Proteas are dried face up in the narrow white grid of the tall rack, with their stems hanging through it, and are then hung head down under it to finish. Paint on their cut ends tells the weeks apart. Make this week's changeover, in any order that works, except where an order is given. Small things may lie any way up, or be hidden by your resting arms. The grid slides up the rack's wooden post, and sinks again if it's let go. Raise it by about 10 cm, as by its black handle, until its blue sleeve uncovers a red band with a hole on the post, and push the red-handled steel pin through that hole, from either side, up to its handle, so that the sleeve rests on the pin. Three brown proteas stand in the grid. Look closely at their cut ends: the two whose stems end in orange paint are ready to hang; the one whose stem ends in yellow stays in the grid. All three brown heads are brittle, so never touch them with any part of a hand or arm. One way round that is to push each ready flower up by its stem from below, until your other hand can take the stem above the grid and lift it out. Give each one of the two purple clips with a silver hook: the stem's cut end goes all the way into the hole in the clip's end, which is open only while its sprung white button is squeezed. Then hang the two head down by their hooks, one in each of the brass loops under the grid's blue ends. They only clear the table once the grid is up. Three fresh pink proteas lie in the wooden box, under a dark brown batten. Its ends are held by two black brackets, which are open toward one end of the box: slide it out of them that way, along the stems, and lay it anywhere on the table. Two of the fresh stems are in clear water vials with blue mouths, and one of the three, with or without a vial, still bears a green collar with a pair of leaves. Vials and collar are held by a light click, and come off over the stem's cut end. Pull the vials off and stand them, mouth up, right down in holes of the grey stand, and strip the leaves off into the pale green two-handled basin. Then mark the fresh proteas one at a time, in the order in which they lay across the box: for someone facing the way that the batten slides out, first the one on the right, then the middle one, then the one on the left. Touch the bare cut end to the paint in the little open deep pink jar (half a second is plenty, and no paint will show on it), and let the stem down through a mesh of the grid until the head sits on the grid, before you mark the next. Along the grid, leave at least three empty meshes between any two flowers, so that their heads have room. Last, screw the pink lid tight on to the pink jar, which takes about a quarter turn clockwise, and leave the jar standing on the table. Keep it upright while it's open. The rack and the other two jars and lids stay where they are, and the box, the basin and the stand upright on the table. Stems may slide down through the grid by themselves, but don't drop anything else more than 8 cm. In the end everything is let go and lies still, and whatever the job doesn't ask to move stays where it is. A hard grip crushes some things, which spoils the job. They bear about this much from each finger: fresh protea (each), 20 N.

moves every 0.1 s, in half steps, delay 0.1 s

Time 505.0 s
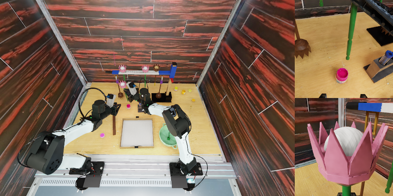C551 R461661394416501554554497584008 L452677374543542580590487459033

R492522502506506498500 L497494497
R491516499506504500500 L496492499
R493506496509502501500 L496492499
R492508494509502503500 L494492500
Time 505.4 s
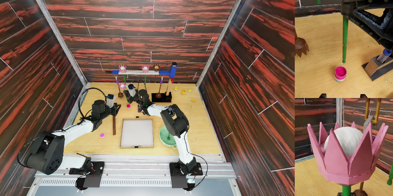C551 R461665395417504556556497583008 L453678373544542579590487458033

R494510494509500503500 L494492500
R494514494507500504500 L494492500
R494512494507500502500 L494492500
R495508491507500502500 L494492500
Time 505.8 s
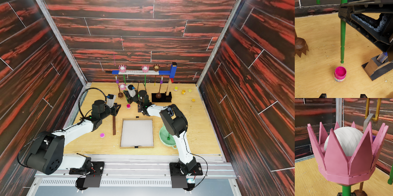C551 R460667395417502556556497583008 L453677373544542579590487457033

R495504491505500503500 L494492502
R495502491507500502500 L498496501
R495504491
R495504491
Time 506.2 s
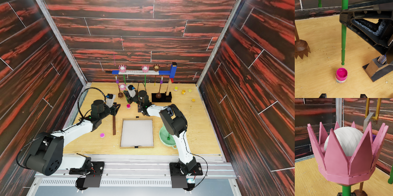C551 R460667395417502556556496583008 L452676374544541580590488457033

R495504491
R495504491
R497506490
R498506494
hold
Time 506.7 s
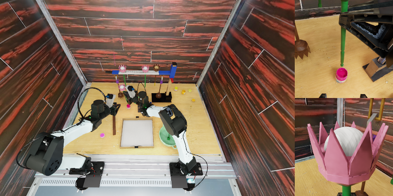C551 R460667394417501556556495583008 L452676374544541580590488457033

hold
hold
hold
hold
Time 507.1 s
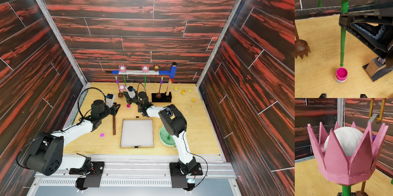C551 R460667394417500556556495583008 L452676373544541580590488457033

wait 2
R500508500
R500512500498500499500
R498518501
R498520501
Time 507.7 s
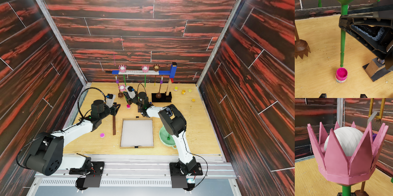C551 R460668394417500556556495582008 L452676373544541580590488457033

R498516501499498498500
R498516501
R498514499499498498500
R498510499
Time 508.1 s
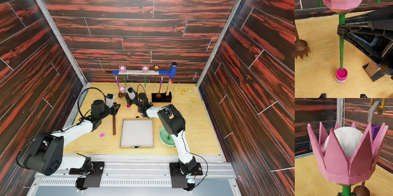C551 R460672394417502556556495582008 L452676373544541580590488457033

R498510499
R496510499499498498500
R496514501
R496516501498498499500
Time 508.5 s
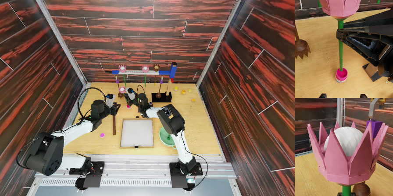C551 R459674394418503556556495583008 L452676373544541580590488457033

R498516499498498499500
R498508499
R498506499498498499500
R498510499
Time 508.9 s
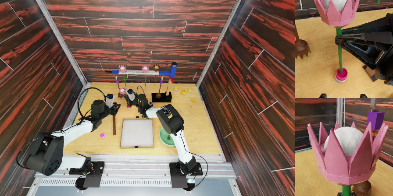C551 R459676395418505556556495583008 L452676373544541580590488457033

R498516501495498497500
R498514501
R498514501
R498516501495500497500
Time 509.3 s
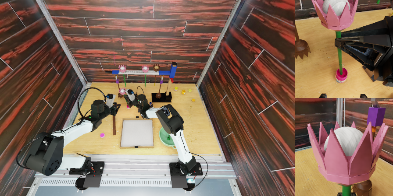C551 R459678395418505556556495583008 L452676373544541580590488457033

R498518501495500497500
R498524501493500496500
R499530502493500496500
R499534502490500495500
R498540501490500495500
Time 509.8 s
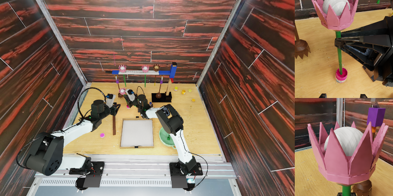C551 R459678395418504556556495583008 L452676373544541580590488457033

R500500500500500500500
hold
hold
hold
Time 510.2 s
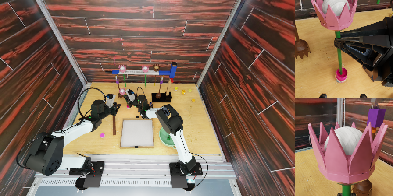C551 R459678395418504556556495583008 L452676373544541580590488457033

R501462498506500505500
R508388491516500512500
R510350486522500516500
R510354486522500516500
R509380489519500515500
R506428492511500509500
R503460497506500505500
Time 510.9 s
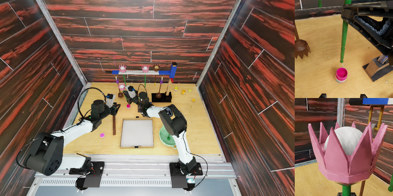C551 R460664394418495556557492582008 L452676373544541580590488457033

R503464497
R503464497
R503464497
R503464497
R503464497
R503464497
R503466497
R501474498
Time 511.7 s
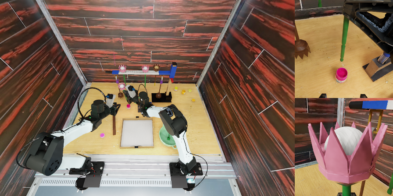C551 R460661393418493556557491582008 L452676373544541580590488457033

R500486500
hold
R499504502
R499504502
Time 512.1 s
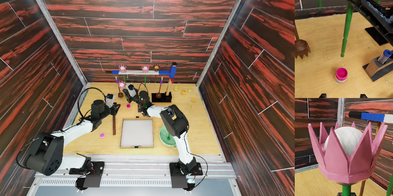C551 R461659393418492556557491582008 L452676373544541580590488457033

R499504502
R499504502
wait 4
R504488507500504500500 L502488508502500499500
R510476512500506500500 L507476515503502497500
R516448518498512501500 L511464522505504494500
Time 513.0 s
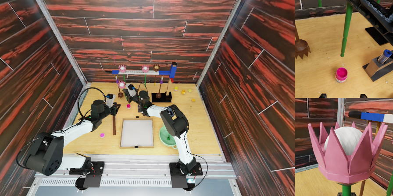C551 R460659394418493557557491582008 L452676374544541580590488457033

R523422520499516502500 L515454527506504492500
R525408520501518504500 L514464525504506493500
R529400520502520506500 L510478518500504494500
R530408522499520502500 L509488514498504494500
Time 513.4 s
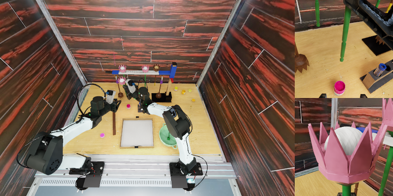C551 R462646396422490562563491577008 L454668378546536581588488455033

R531418526494522502500 L505492511496502495500
R527448521494518500500 L503494510
R532446522494518500500 L504488513498502494500
R534442523494520500500 L507482517498504494500
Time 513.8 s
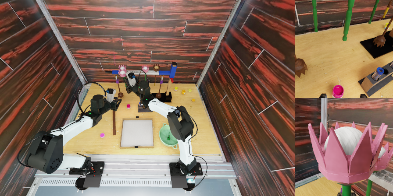C551 R465635398427490568569492572008 L455667378547535581588488454033

R538426528494524502500 L509476522500504492500
R533436519497518503500 L507482517500502492500
R539430517497520503500 L506488513498502492500
R541432519495522504500 L504492511496502495500
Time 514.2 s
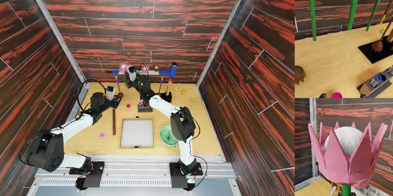C551 R468624401433490574575493566008 L456663381549533581587487452033

R545424524493524504500 L505488515498502494500
R539440517495520504500 L504490513498502494500
R543440516495522504500 L505488515498502492500
R547440517492524502500 L507482517498504492500
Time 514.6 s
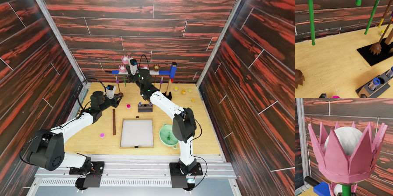C551 R472613404441489580581495559008 L457661382550532580586486451033

R550432520492526502500 L508476520500504492500
R557424522493530504500 L508474520500504492500
R560436526493532504500 L508478520500504492500
R543476524490524501500 L505488515498502492500
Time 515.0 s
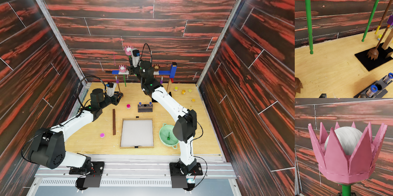C551 R479595405452485586587497548008 L458656385552529580585485450033

R533506527487522498500 L508482519498502492500
R524528532484520496500 L509474522500504492500
R521528533484518496500 L510468526499504490500
R519522534487518498500 L510470524499504490500
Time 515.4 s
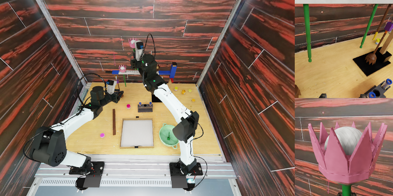C551 R485589406460485591592499540008 L459652387554527580584484448033

R508532548489514497500 L510474524499504490500
R500542563489512497500 L511474524499506490500
R490560576488508495500 L512472526500506492500
R481576583488506493500 L510472524500506492500
